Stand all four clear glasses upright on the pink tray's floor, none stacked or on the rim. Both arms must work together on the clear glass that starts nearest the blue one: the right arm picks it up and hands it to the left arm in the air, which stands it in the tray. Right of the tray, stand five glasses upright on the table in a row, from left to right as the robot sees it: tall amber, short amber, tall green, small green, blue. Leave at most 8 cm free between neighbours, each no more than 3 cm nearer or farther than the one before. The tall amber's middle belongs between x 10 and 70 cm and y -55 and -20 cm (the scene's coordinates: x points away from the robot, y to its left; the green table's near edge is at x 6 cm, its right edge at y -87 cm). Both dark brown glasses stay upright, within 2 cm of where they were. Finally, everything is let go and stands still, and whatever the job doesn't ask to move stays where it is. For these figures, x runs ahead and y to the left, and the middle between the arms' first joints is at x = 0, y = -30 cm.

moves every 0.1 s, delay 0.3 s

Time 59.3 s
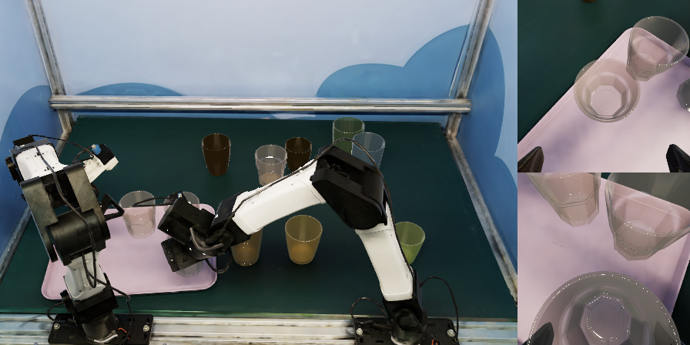C540 R456725452463573557584500554083 L414707470550572548570500428097

R508500498499500494500
R510491497499500492500
R509471496499500493500
R506451495499499494500
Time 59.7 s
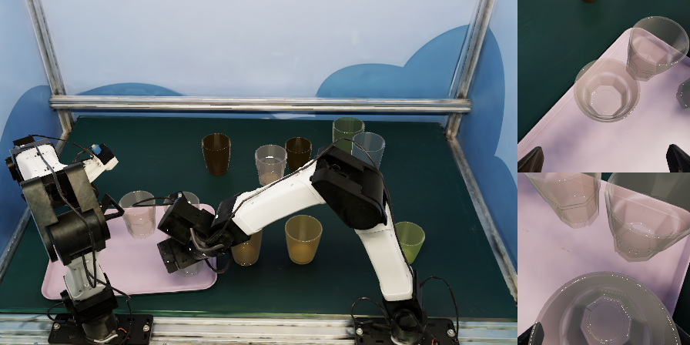C540 R456725452463573558584500554097 L414707470550572548570500428097

R507427497500499499500
R511411499500499502500
R524414505
R535427511500499501500
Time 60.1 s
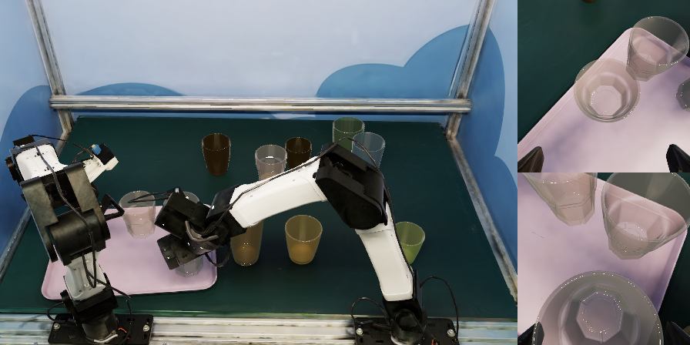C540 R457719452468576557584496554097 L414707470550572548570500428097

R554451521499501498500
R565467530498501497500
R573481536498502496500
R574490538497501496500
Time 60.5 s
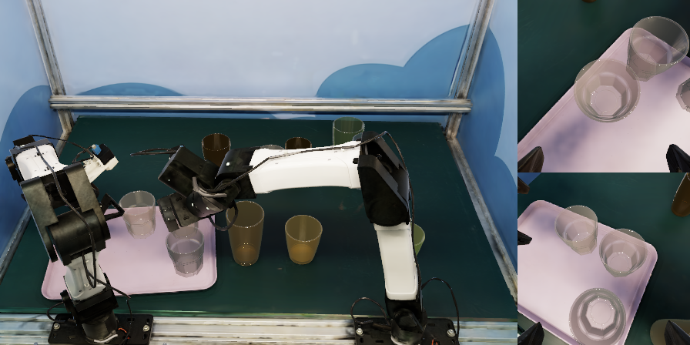C540 R461693454463571559585501553097 L414707470550572548570500428097

R571497538497501497500
R568501538497501498500
R564502538497500499500
R560499540498500501500
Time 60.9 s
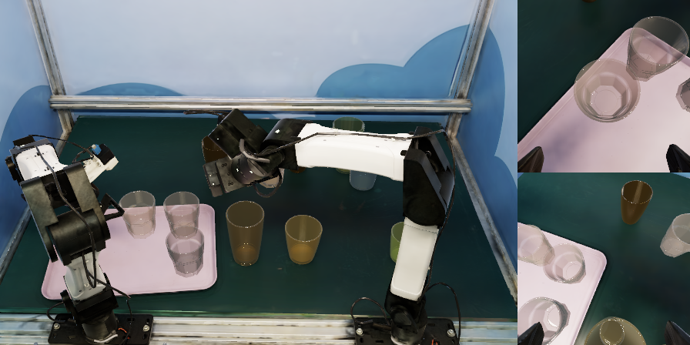C540 R485686469469571563590499544097 L414707470550572548570500428097

R558497541499499502500
R558496541500499502500
R557496541500498502500
R556496542501498502500
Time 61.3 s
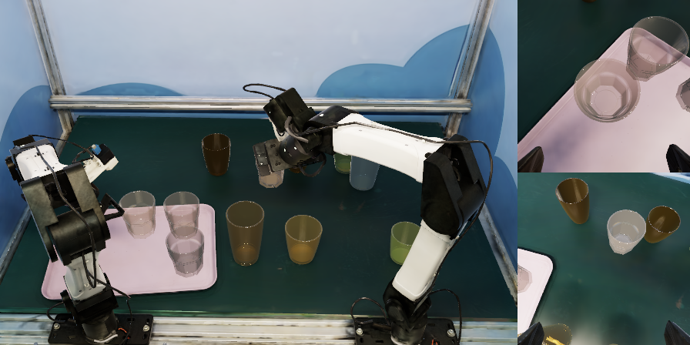C540 R512687485479574564594498534097 L414707470550572548570500428097

R555496543501499503500
R554497546501499503500
R551496549502499503500
R550492551504500503500
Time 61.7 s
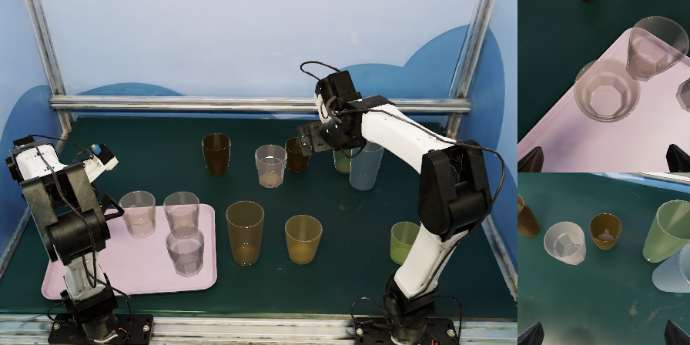C540 R537687499486574565597498523097 L414707470550572548570500428097

R538494544505499503500
R527498537505498503500
R511505524504496503500
R500508516503494503500
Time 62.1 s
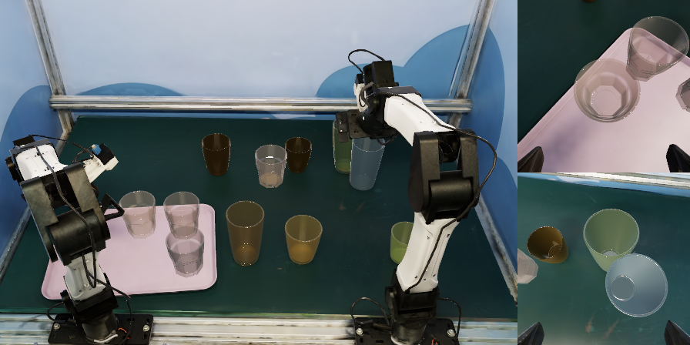C540 R560690514493575565599498513097 L414707470550572548570500428097

R494506510503494503500
R493508506501495503500
R494509503500495503500
R494507502500496503500
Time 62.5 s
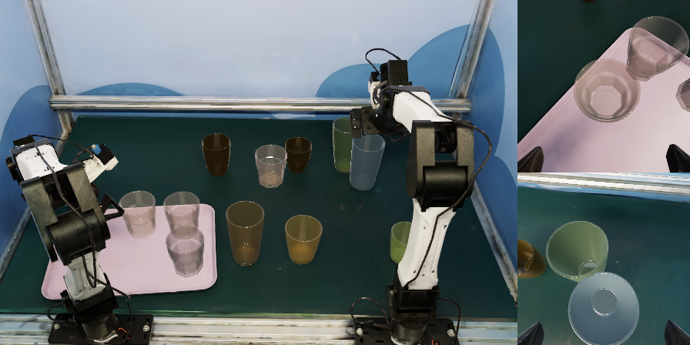C540 R567694521495574567599498511097 L414707470550572548570500428097

R494504501500496503500
R495502501500496502500
R495502500500496503500
R495502500500496503500
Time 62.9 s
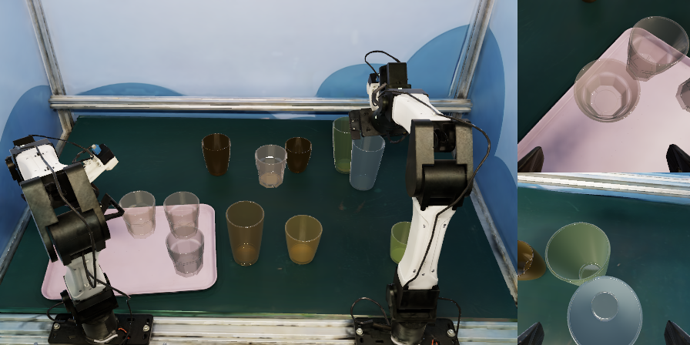C540 R567695522494574567599498512097 L414707470550572548570500428097

R495502500500496503500
R494502500500496503500
R494502500499496502500
R495502500499497502500
R496501500499497502500
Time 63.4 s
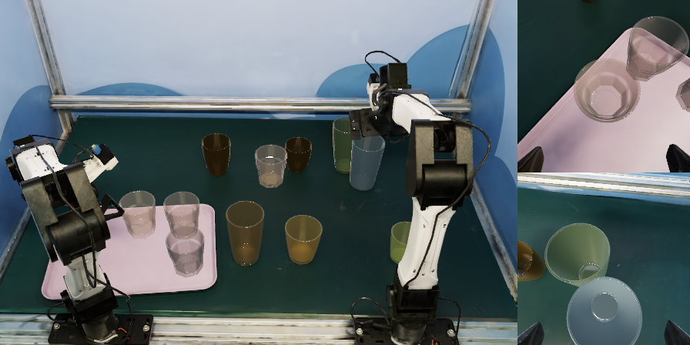C540 R567695522493574567599498512097 L414707470550572548570500428097

R496501500499497502500
R496501500500497502500
R496501500
R496501500
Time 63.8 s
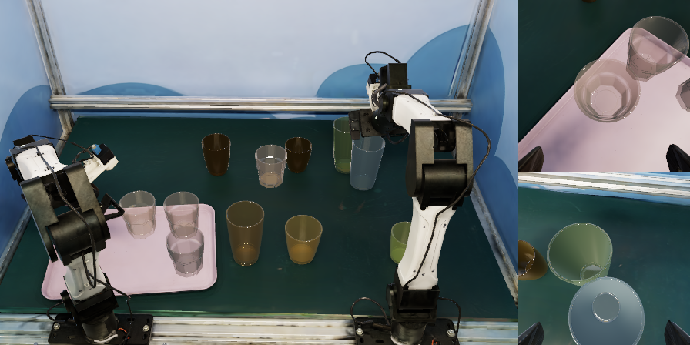C540 R567696522492574567599498513097 L414707470550572548570500428097

R497501500
R497501500
R497501499
R498501499
R498501499
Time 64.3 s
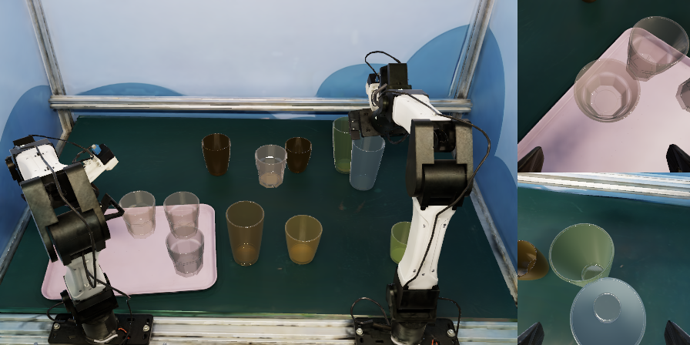C540 R566695522491573567599499514097 L414707470550572548570500428097

R498501500
R498501500
R498501500
R498501500
R498501500
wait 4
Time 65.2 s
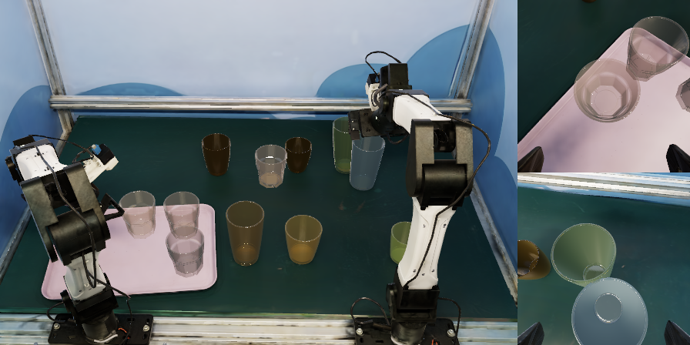C540 R566696522490573567599500515097 L414707470550572548570500428097

hold
hold
hold
R503504506502501500500 L503499509499495500500
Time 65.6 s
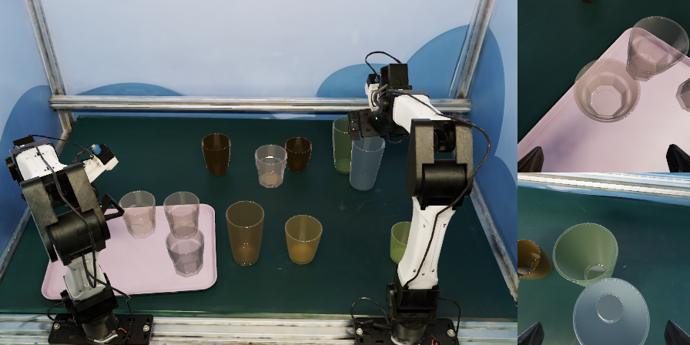C540 R566696522489573567599500516097 L414707470550572548570500428097

R505508513504502500500 L506498519499490500500
R505524515503502500500 L519497530500488501500
R503537513 L528497538500487502500
R501539510500501500500 L543495545501487502500
R500533508 L552492552502487501500
R500518509502501500494 L557491556503486501500
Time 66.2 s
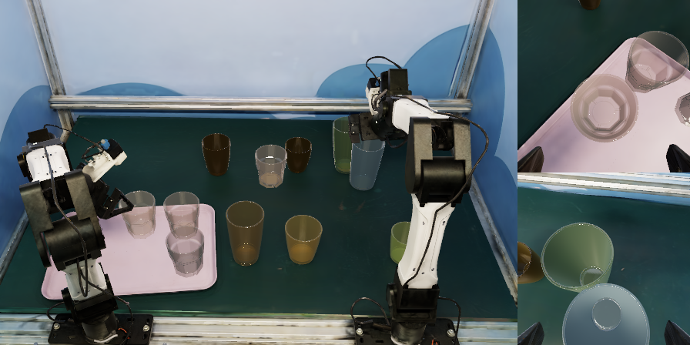C540 R567699524490573568599500515097 L419706473549572549572499430097

R500511507503500500494 L556491561503485500500
R499503506503500500489 L556485566505484501500
R499500504502500500489 L557479570508485500500
R499500501500500500489 L560478569508486500500
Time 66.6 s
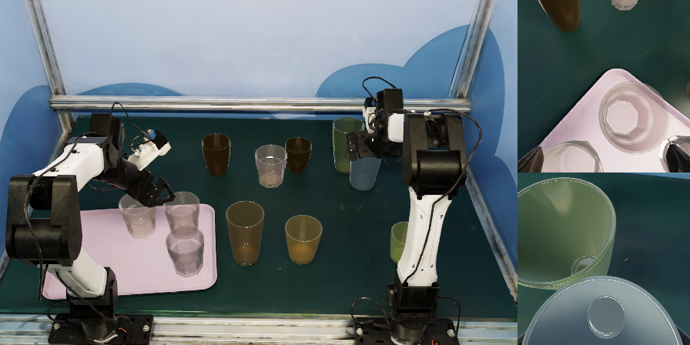C540 R567714525490575565599501514093 L444707482549576544570496429097

R499501498498500500489 L561480567508486500500
R500495494497500500489 L562481566507487500500
R500488491496500500494 L563482564507488500500
R503471485496499500494 L563482564508489499500
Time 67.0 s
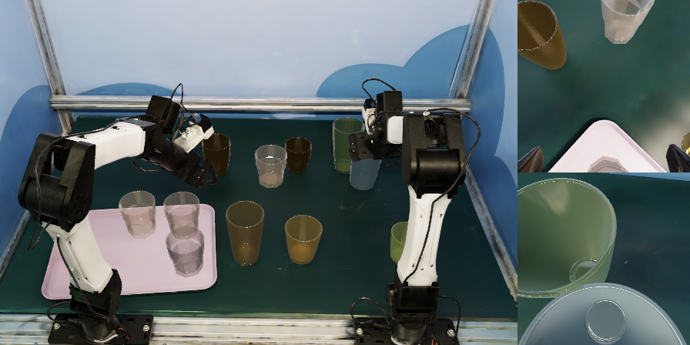C540 R567715526490574566599501515080 L466706496545577544573496432097

R506455479497499500494 L562484560508490499500
R514440470500500500504 L550491549507492499500
R519428465505500500500 L539498540506493499500
R530432455507503500500 L521508527504493500500
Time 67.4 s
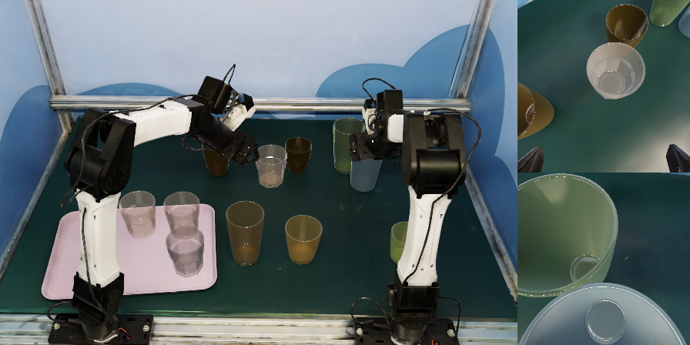C540 R567715524490577563599501515080 L490703513544576549576497435097

R538444446506506500500 L511513520504494500500
R543468436503511500500 L505512515504494500500
R543489431500514500500 L505508514505495500500
R540503431499516500500 L505504513505496499500
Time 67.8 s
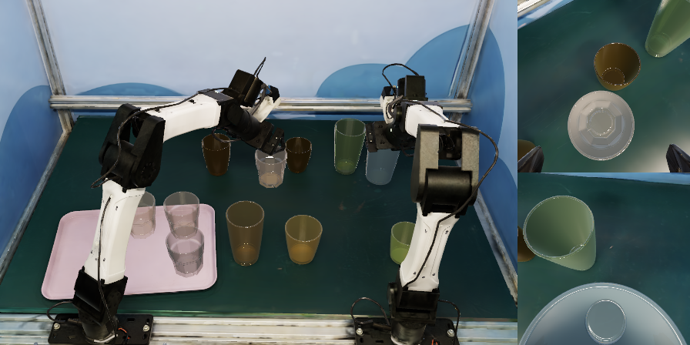C540 R576698513492575566599501511080 L503705522543575551578498437097

R538507435499517500500 L504503512505497500500
R537507438501517500500 L503502512505497500500
R538507441502518500500 L503501512505497500500
R538508444503518499500 L503501512505497500500
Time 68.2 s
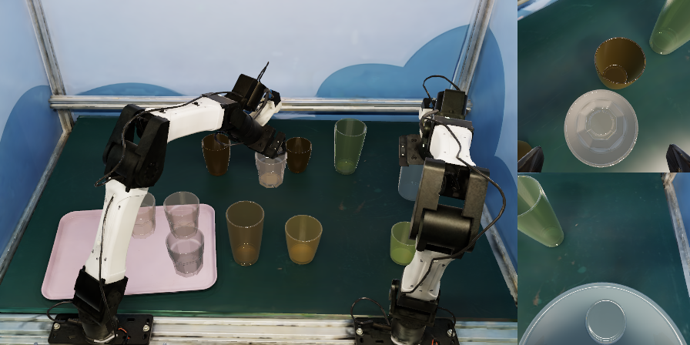C540 R590695494503574567600500495080 L504708522542575550579498438097

R537508449503517498500 L503500512505497499500
R529509461503513498500 L503500512505497499500
R521510472502510498500 L503499512506496499500
R509511486502504499500 L503500512506496500500
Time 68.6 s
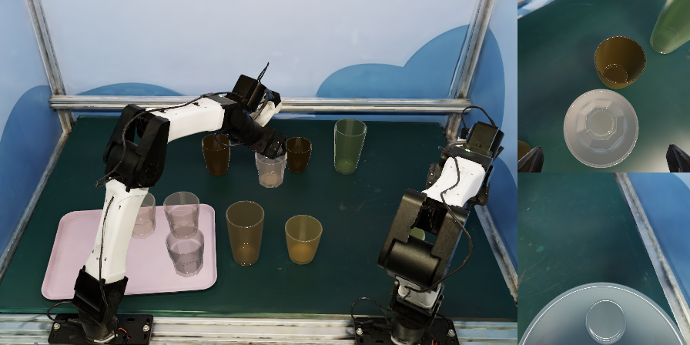C540 R606700470521574564595500468080 L504708522542576550579498438097

R503510496503500498500 L502500512505496500500
R500506502504498498500 L503500511505497500500
R500502503504499498500 L503500511505497499500
R501495505504499497500 L503500511505497499500
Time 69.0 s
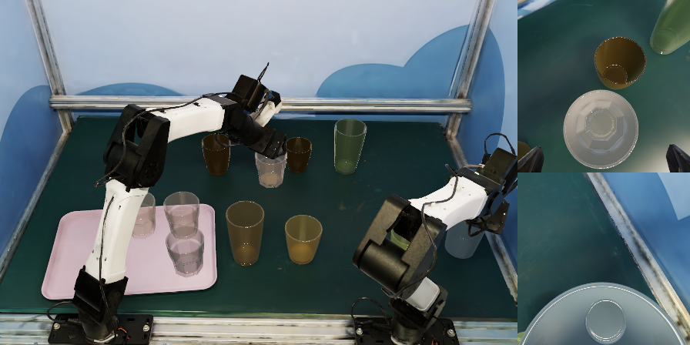C540 R613708459528576559590501456080 L504708522542575551579498438097

R501491505505499497500 L502500511505497500500
R502490505504499497500 L502500512505497500500
R501490504504499497500 L502500511505497500500
R501490504504499497500 L502500511505497500500
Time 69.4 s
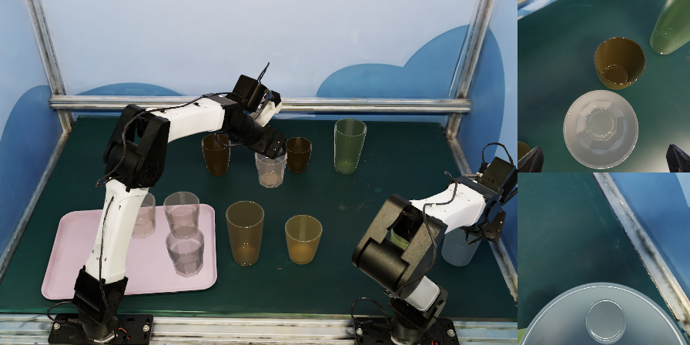C540 R612712458527576558590501456080 L504708522542575551579498438097

R501491504504499497500 L502500512505497500500
R500491504503499498500 L502500512505496500500
R500491504503499498500 L502500511505497500500
R500490504503499498500 L502500512505497500500
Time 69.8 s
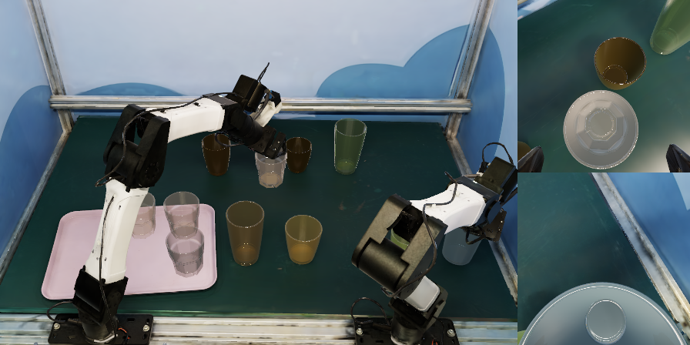C540 R612711458528576559590501456080 L504708522542575551579498438097

R500490504503499498500 L502500511505497500500
R501490504503499498500 L502500511505497500500
R501490503503499498500 L502500512505497500500
R500490504503499498500 L502500512505497500500
R500490504503499498500 L502500511505497500500
R500490504503499498500 L502500512505496500500
R501490504503499498500 L502500512505496500500
R501490504503499498500 L502500511505497500500
R501490503503500498500 L502500511505497500500
R501490503503499498500 L502500511505497500500
R501490503503499498500 L502500511505497500500
R501491503503499498500 L502500511505497500500
R501491503503500498500 L502500511505497500500
R501491503503500498500 L502500510504497500500
R501491503503500498500 L502499507503498499500
R501491503503500498500 L502498505
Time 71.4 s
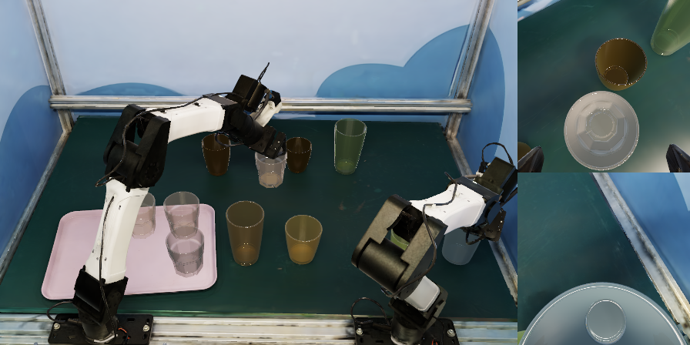C540 R612711459527576559590501457080 L504708523542575552579498439097

R501491503503500498500 L502496504
R501491503503500498500 L501497503
R501492503503500498500 L501497502
R502494502 L501498502
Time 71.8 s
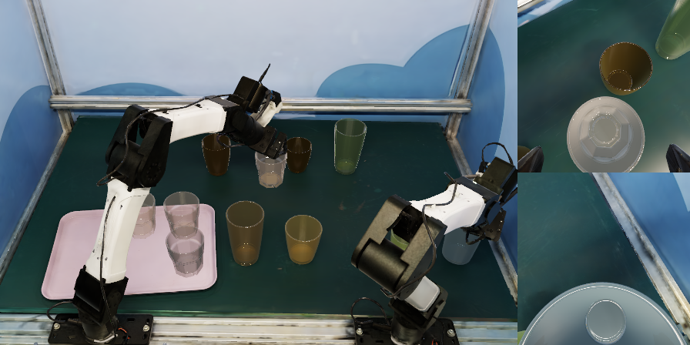C540 R612711459527575560590501457080 L504709524541574554580500440097

R501496502 L501498502
R501498502 L501498502
R500498502 L501498502
R502503502 L505503507503499498500
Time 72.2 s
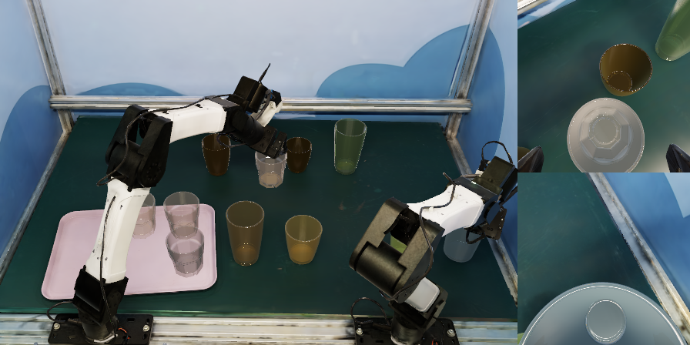C540 R613710459529574561590500457080 L505709525541574554580500440097

R502509503 L509508512504500497500
R501515502 L510526512503500498500
R499521500499500502500 L509543510
R499520499498500502500 L506546507500500501500
R500516500 L505541505
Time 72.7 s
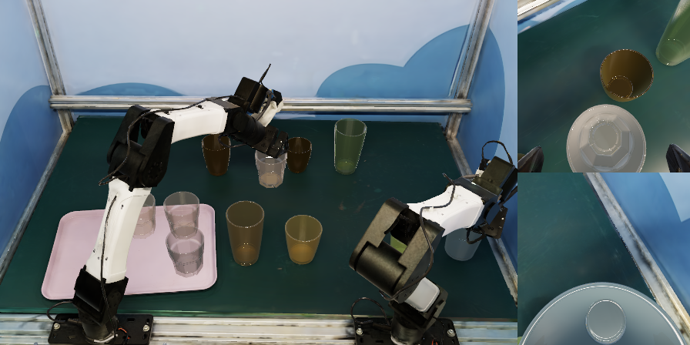C540 R613710459530573562590500457080 L506710527542572556580500440097

R500510500499500501518 L504525505501500500494
R500508500499500501518 L504514505502500499494
R497508498498500503512 L503505505502500499489
R494512494496500505500 L502502503501500499489
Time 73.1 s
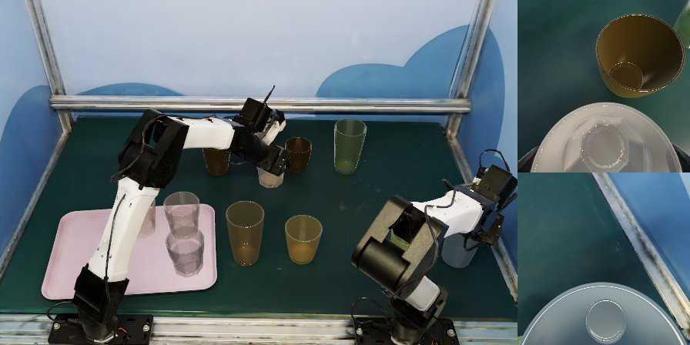C540 R613715459529574561590500457083 L507726528540574554580500440096

R492504492494500506500 L501501500500500500489
R491496492493500507500 L500502499500500500489
R492477493494501506500 L497494497499500500489
R495459496495502505500 L495486495499500500494
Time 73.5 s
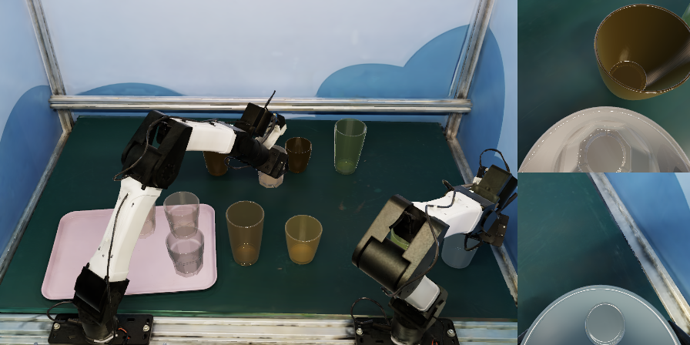C540 R613715460529573562590500457097 L508729528541573554580500440082

R498442503496502503500 L490469491499500500494
R499432509497501502500 L484452487500500500494
R497443517496501503500 L474430481502499499504
R494459521495501503500 L468410479505499496500
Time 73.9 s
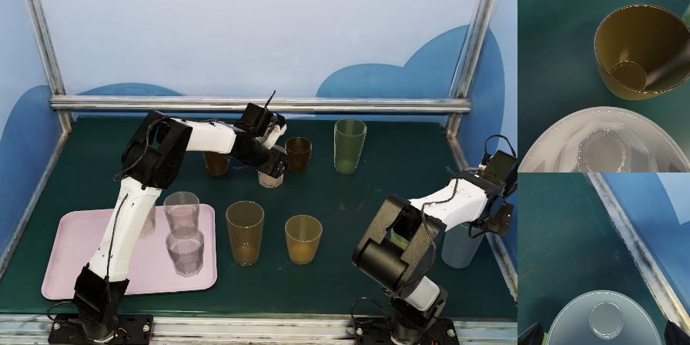C540 R613704460529573562590501457097 L508729528541574554580500440080

R480482532494498505500 L455409474506497496500
R471493541494496504500 L443418470506495496500
R460500550495492503500 L433442461502493499500
R456503556496491501500 L430459455500491500500
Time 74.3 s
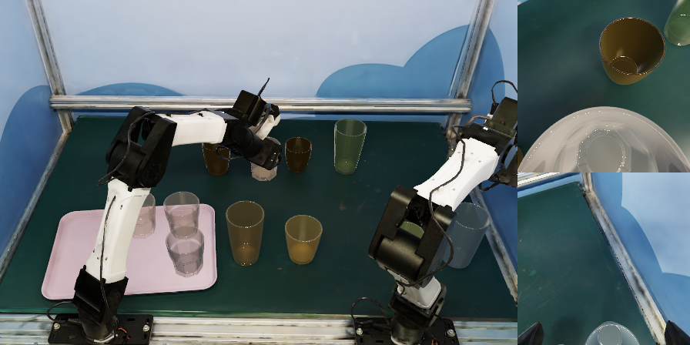C540 R613680471528569566592499461097 L502714522540574554581500441080

R454506559497491500500 L429470452498489501500
R454506562498491499500 L428475450498487501500
R455504563500491499500 L428478451498484501500
R455503564501491498500 L427483450498483501500
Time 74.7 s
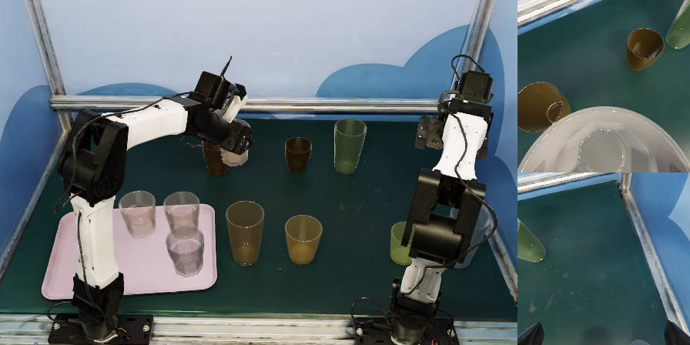C540 R598680489514573567597502477097 L482696511537572559585500447080

R454503564501491498500 L428490450498482501500
R453504564500491498500 L429496449497482501500
R455505563501491498500 L431502448497483501500
R456507562502492498500 L433506448497485501500
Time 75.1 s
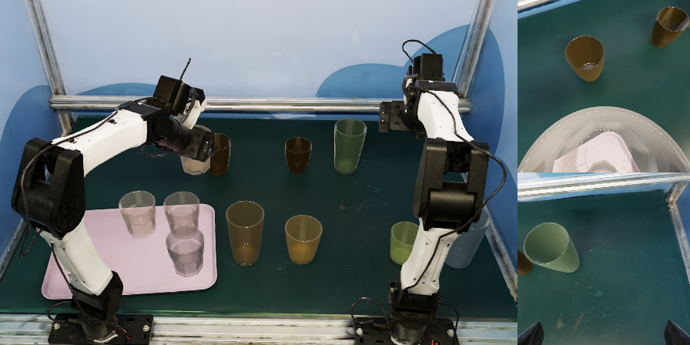C540 R580683510502574567600502494097 L459690497527573563592500461080

R466512550502494498500 L436511448498487500500
R474516540501496498500 L440514448498490500500
R487520523 L445517450499493500500
R494521515 L448518452500496501500
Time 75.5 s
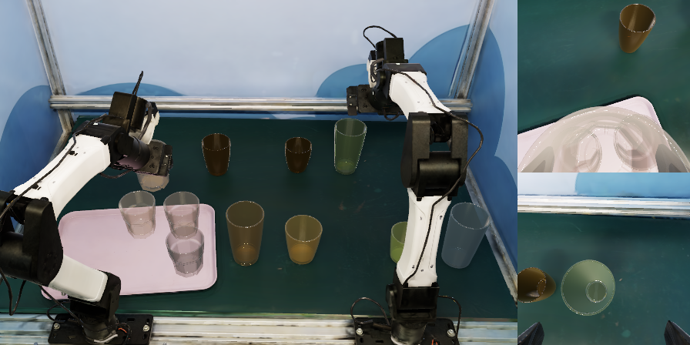C540 R564685531493573568600502508097 L436691482514574566598500480080

R498519508499501498500 L446522455501494502500
R499522504498501498500 L445525458502491502500
R500524501496501498500 L455528466502493501500
R501523499495501498500 L466530475502495501500
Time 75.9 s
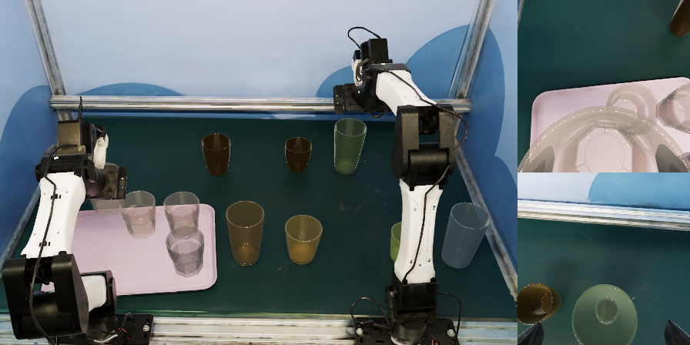C540 R558689539491572569599502512097 L412696468500573568600500500080

R501519500496501498500 L487531487502502500500
R501516499496501498500 L498532496504505501500
R501517499496502498500 L503524502505506502500
R501517498496502498500 L502518504505505502500
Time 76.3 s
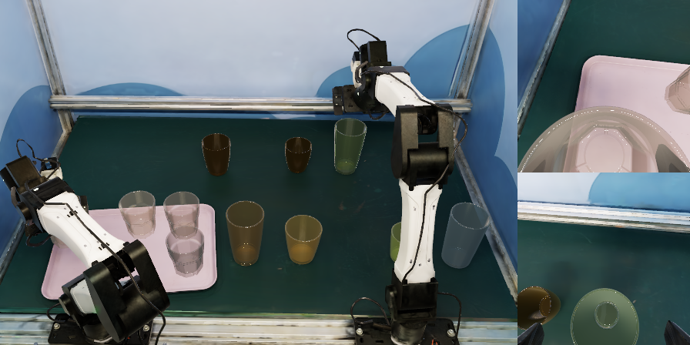C540 R558690540491571570599501512097 L393707455486575565598501521080

R501517498496501498500 L501508506506504502500
R500517498496501498500 L501505506505503502500
R500516498496501498500 L501500505505503502500
R501516498496501498500 L501497505505503502500
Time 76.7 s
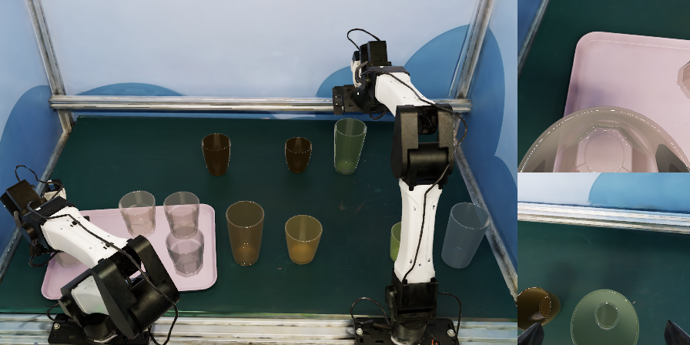C540 R558690540491571570599501512097 L393718453488576564598499519080

R501516498496501498500 L501495505505503501500
R501516498496501498500 L502495504504503501500
R501516498496502498500 L502495504504503500500
R501516498496502498500 L502495503504502500500
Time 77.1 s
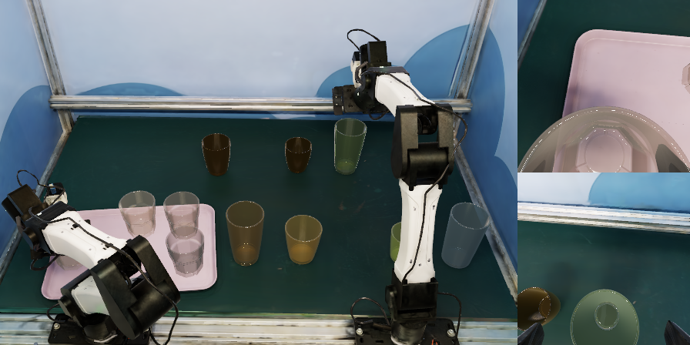C540 R558690540491571570599501512097 L393720454488576564598500518080

R501515498496501498500 L502495503504502500500
R501513499496501498500 L502495503504502500500
R501513499496501498500 L502495503504502500500
R501513499496501498500 L502495504504502500500
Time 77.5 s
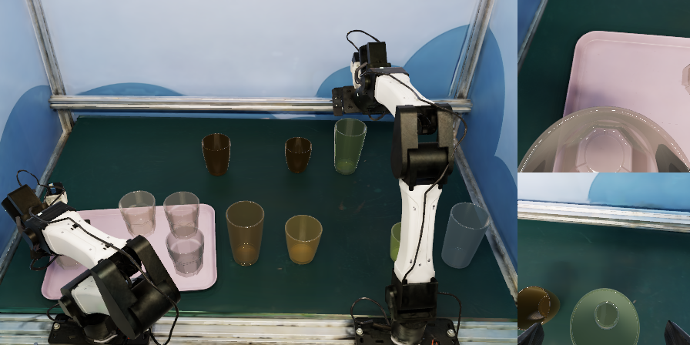C540 R558691540491571569599501512097 L393720454488575565598500518080

R501511499497501498500 L503495504504503500500
R501510498497501499500 L503495504504503500500
R501509498497501499500 L503496503504502500500
R501508498497501499500 L503496503504502500500
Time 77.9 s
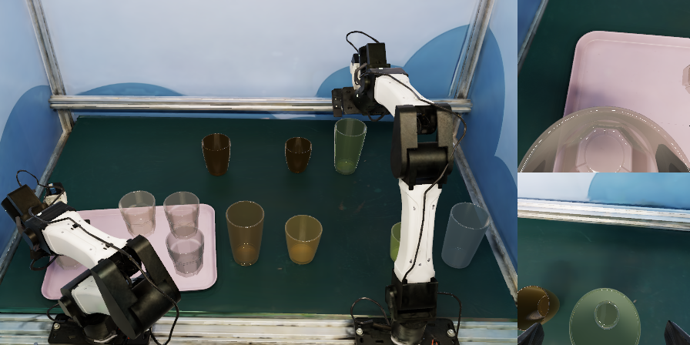C540 R558692540491572569599501512097 L393720454488575565598500518080

R501508498497501499500 L503496503503502500500
R501508498498501499500 L502495503503502500500
R501507498498501499500 L502495503503502500500
R501507498 L502495503503502500500
R501507498 L502495503503502500500
